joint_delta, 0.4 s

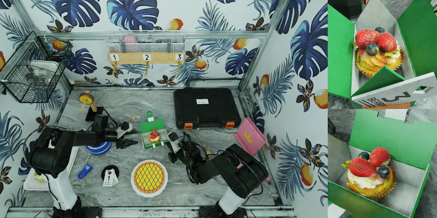R joints 34 95 19 56 -6 -3, 311 -79 73, 71 61 -35, 65 -76 0, 0. L joints -5 109 49 11 59 47, 352 90 69, 16 -91 -39, -99 -16 -2, 56. Camera -127 -58 898, 63 0 -78, -1 -100 0

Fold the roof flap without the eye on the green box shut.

R482518569451483494500 L500500500500500500501
